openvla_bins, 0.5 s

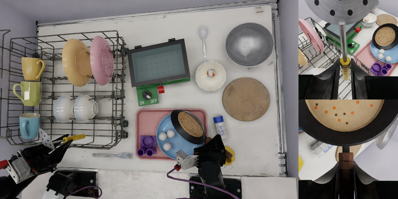R 241 144 714, 7 -66 75, -16 -75 -64, 19. L -252 123 596, 71 -70 5, 70 69 -19, 16. Camera 876, -19 -8 -98

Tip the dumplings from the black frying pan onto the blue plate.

126 129 128 128 129 126 0 128 128 128 128 128 128 0
